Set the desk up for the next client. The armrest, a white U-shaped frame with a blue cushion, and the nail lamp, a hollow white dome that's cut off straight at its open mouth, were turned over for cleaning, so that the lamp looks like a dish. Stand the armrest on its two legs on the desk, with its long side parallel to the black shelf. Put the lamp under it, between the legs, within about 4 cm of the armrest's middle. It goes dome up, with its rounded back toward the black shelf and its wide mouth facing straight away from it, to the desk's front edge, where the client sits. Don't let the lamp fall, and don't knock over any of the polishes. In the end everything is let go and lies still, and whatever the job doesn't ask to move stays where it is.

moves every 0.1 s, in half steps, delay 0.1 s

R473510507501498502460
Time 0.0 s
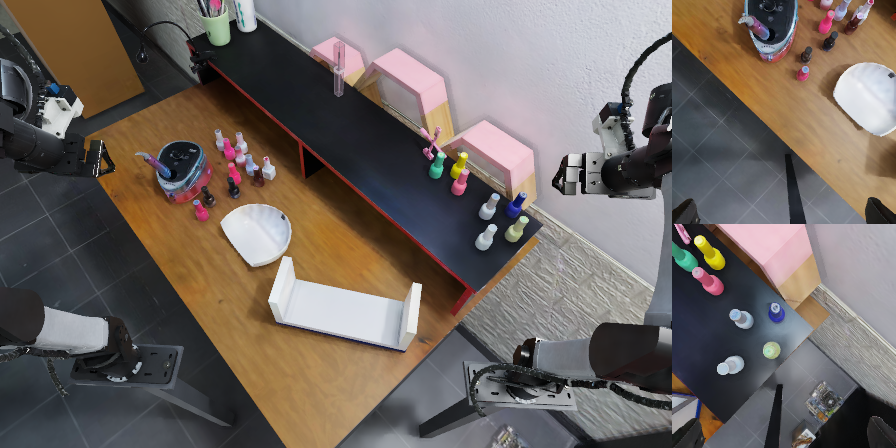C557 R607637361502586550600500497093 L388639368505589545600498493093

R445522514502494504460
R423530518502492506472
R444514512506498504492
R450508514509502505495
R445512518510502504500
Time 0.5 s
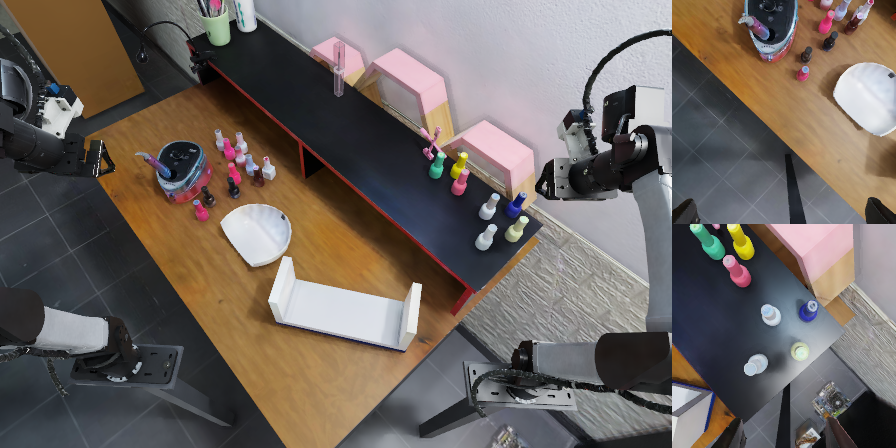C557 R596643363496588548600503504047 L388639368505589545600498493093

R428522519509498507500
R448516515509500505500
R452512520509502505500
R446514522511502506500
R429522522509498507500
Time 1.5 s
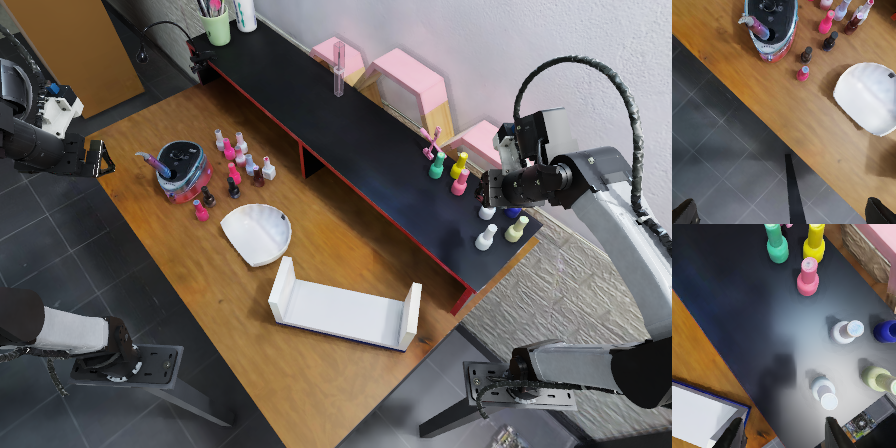C557 R571655368486585551599509513046 L388639368505589545600498493093

R448524526507502506500
R441526526509502505500
R427536528507498506500
R445526525506500504500
R449526527507500506500
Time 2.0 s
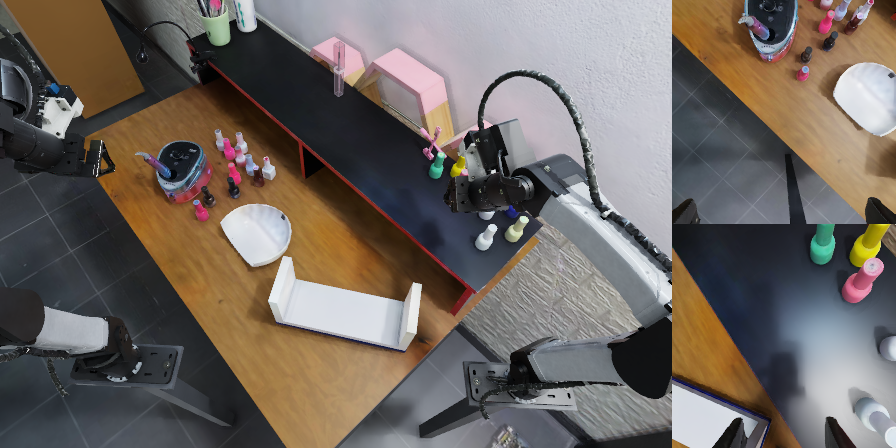C557 R558662371481584551598512517046 L388639368505589545600498493093

R444526527509500507500
R429538527509496507500
R444530523506498504500
R443528525507500506500
R440526527509500507500
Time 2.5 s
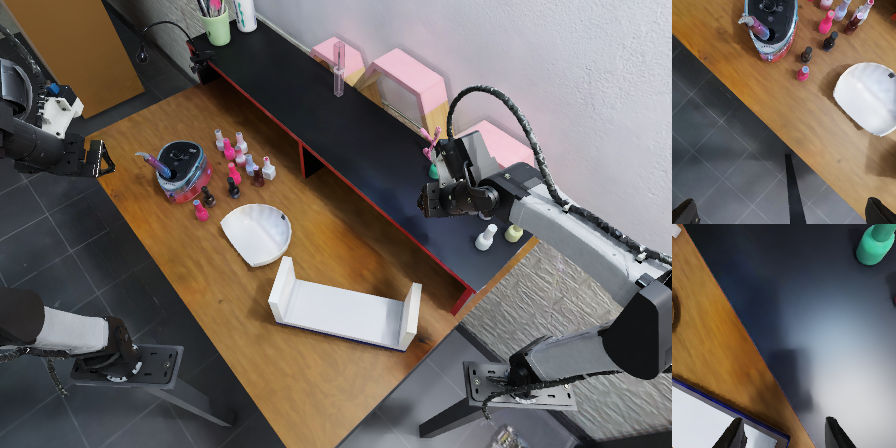C557 R546670374477583551597515521046 L388639368505589545600498493093

R427536528507498508500
R446530520507498506500
R445530525507498506500
R441530524509498507500
R424540527507496508500
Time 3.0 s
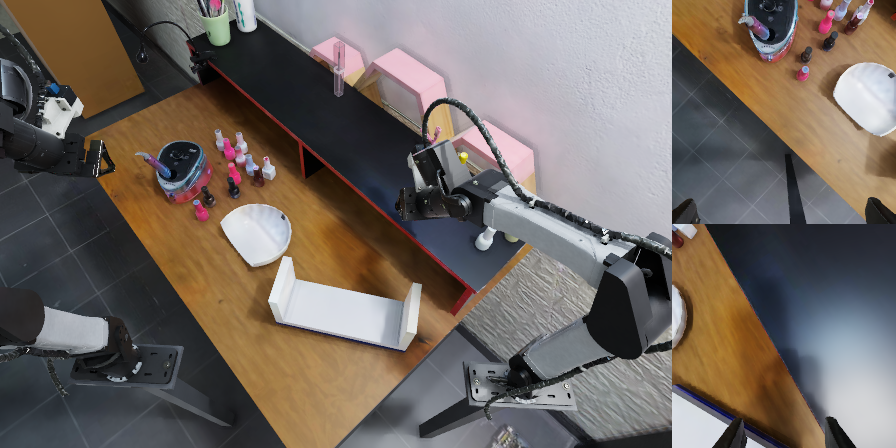C557 R535677377472581552595518525046 L388639368505589545600498493093

R444532521507498506500
R444532523507498506500
R441530524507498508500
R426540526507496508500
R441530520507498506500
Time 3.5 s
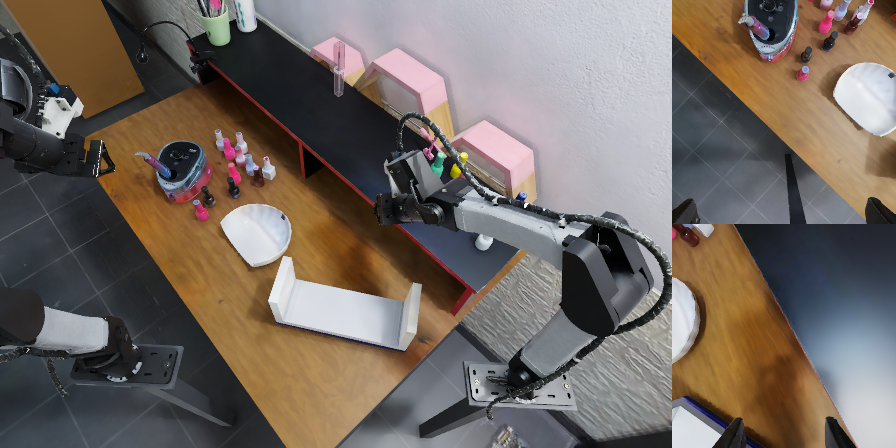C557 R525685379468580551594520528046 L388639368505589545600498493093

R438524523507498508500
R432518530511498511500
R421528534511496511500
R436518528510498509500
R434516529511498511500
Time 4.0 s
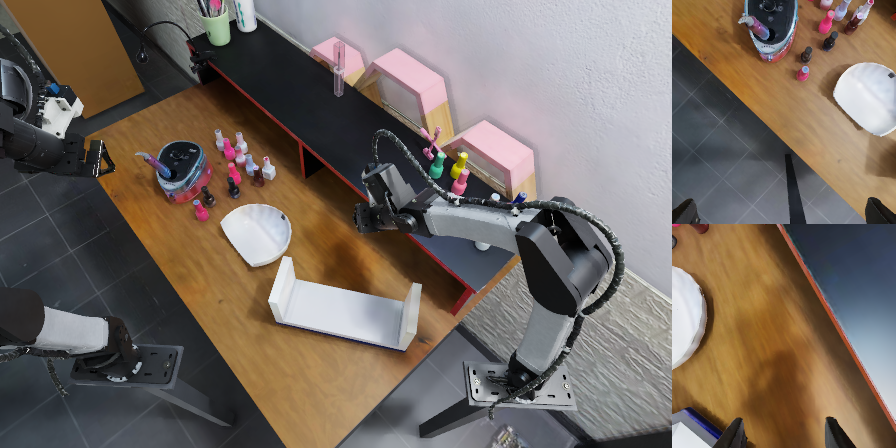C557 R514696381465579550592521532046 L388639368505589545600498493093

R429514531512496513500
R415524535512496513500
R433520525508496510500
R434522523508496510500
R428522525509496511500
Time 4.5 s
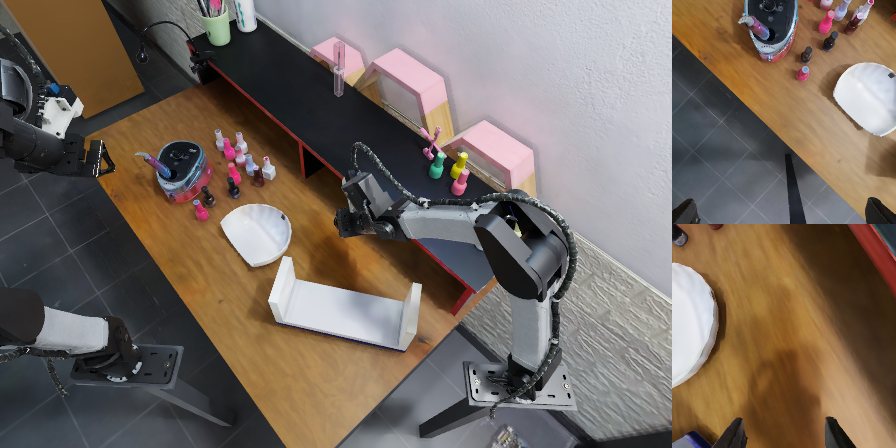C557 R503704384461577550591523535046 L388639368505589545600498493093

R415530530510494513500
R433524521508496510500
R434528518506496510500
R428526521506494510500
R418530527507494512500
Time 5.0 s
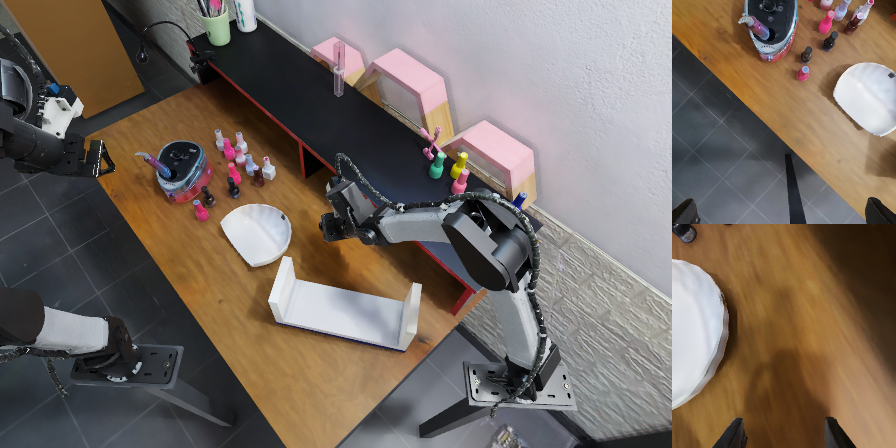C557 R493712387457575550589525538046 L388639368505589545600498493093

R433528516506494510500
R444526510504494509500
R448518510504496509500
R445514514506496509500
R450514510506496509500
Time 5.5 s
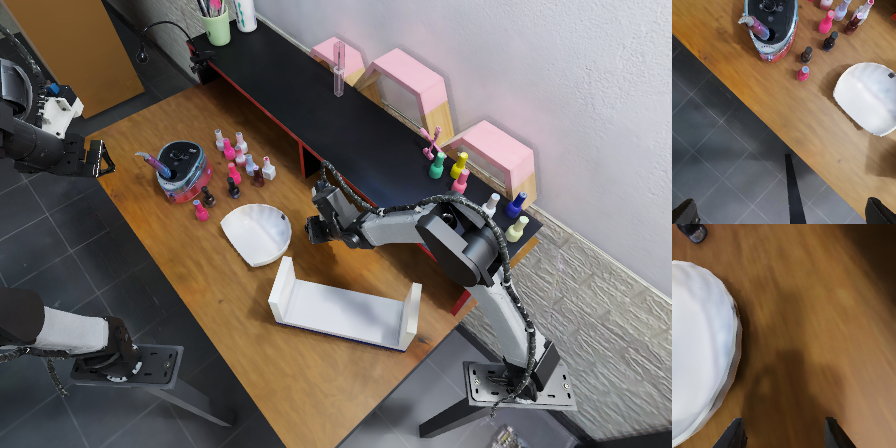C557 R483720390453572551587527542046 L388639368505589545600498493093

R459514506503496507500
R465512505502496506500
R466508507502496506500
R465506505502496506500
R467508503502496506500
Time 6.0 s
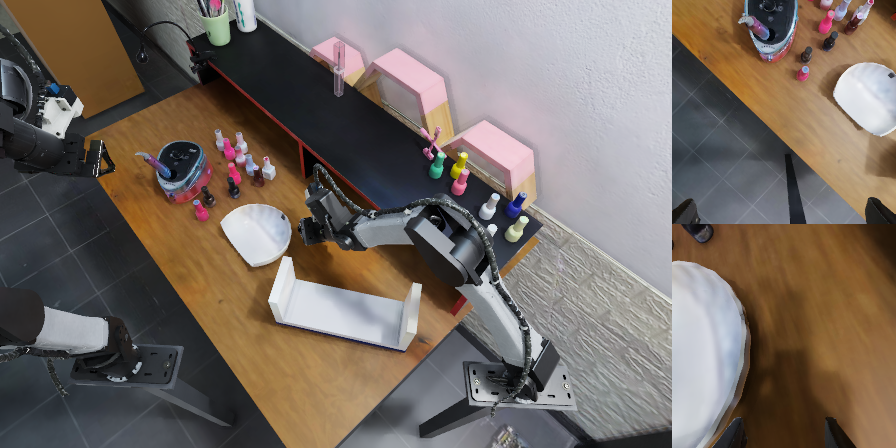C557 R480723391452571551586528543046 L388639368505589545600498493093

R468510502502496506500
R472508501502496506500
R477504501
R478498500
R478496500
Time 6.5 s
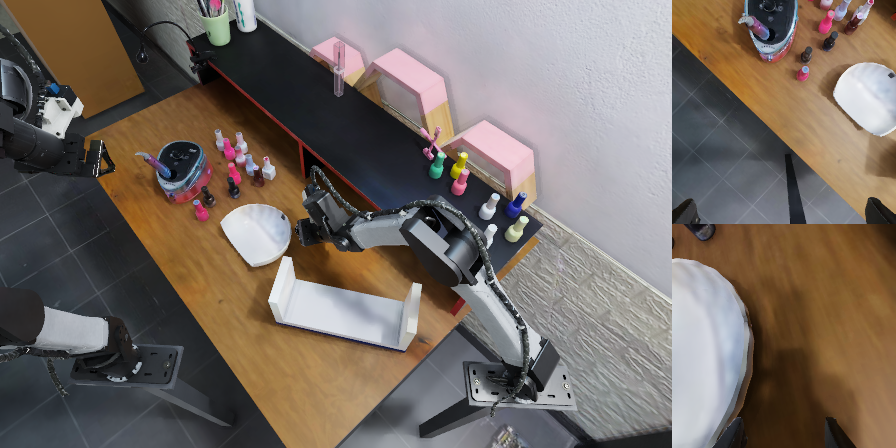C557 R478725392451571550585529543046 L388639368505589545600498493093

R480496499
R480496499
R480498499
R480498499
R480498499
R480498499
R480498499
R480498499
R480498499
R480498499
R484498498
R491500499
hold
